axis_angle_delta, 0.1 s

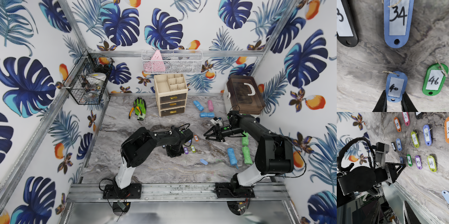R 258 -167 162, -2 87 -50, -15 -49 -86, 33. L 203 24 16, -3 7 -100, 22 -97 -8, 21. Camera -131 62 892, 62 -1 -79, -1 -100 0

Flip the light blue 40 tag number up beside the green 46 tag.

right position: 0.0 0.0 0.0; gripper: 3.3
left gripper: 1.2
